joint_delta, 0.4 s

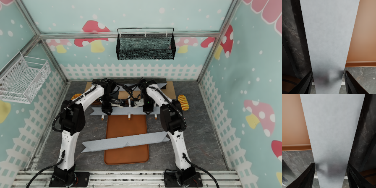R joints 23 134 119 -74 0 -68, 420 -125 54, -1 -2 -100, 100 2 -1, 59. L joints -22 132 115 -73 0 69, 415 142 55, -1 1 -100, -100 -3 1, 59. Camera -119 -75 894, 63 0 -78, 0 -100 0

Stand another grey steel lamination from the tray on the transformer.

R508407426556528507495 L490409431553470491495
